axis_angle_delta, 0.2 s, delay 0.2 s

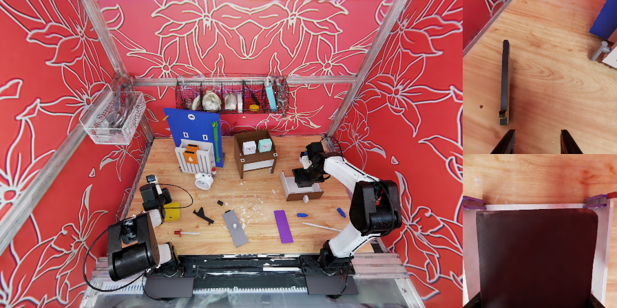R 347 -287 93, 26 1 -96, 6 -100 1, 74. L 309 407 62, 77 22 -60, 32 -94 7, 39. Camera -153 63 862, 66 0 -75, -1 -100 -1

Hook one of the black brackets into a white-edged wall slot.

right position: 0.0 0.0 0.0; rotation: -0.05 1.00 0.00 0.2; gripper: 6.7
left position: -1.2 2.2 -1.1; rotation: 0.61 0.65 0.46 3.7; gripper: 4.0
